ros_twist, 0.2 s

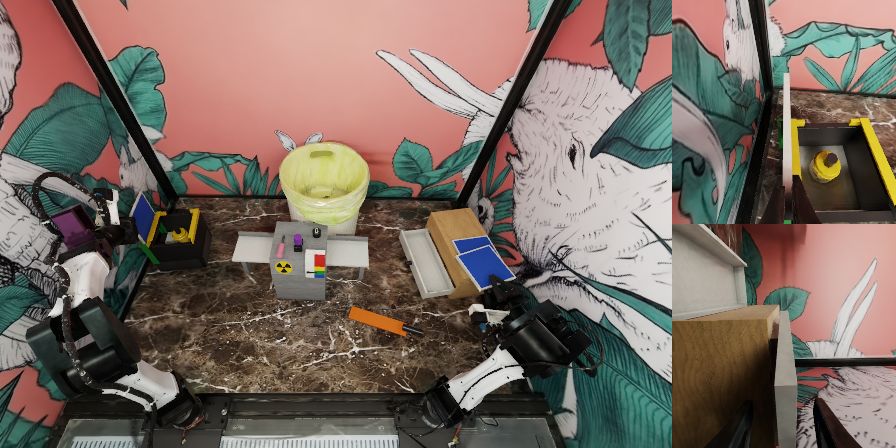R 289 -493 148, 94 34 0, 1 -2 100, 44. L 426 512 240, 87 9 -48, 10 -99 -1, 6. Camera -122 -35 904, 63 -3 -77, -1 -100 3

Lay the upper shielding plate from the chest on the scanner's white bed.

right_twist: {linear: {x: 0.000, y: 0.000, z: 0.000}, angular: {x: 0.00, y: 0.00, z: 0.00}}
right_gripper: {position: 0.044}
left_twist: {linear: {x: 0.000, y: 0.000, z: 0.000}, angular: {x: -0.01, y: 0.00, z: -0.01}}
left_gripper: {position: 0.000}
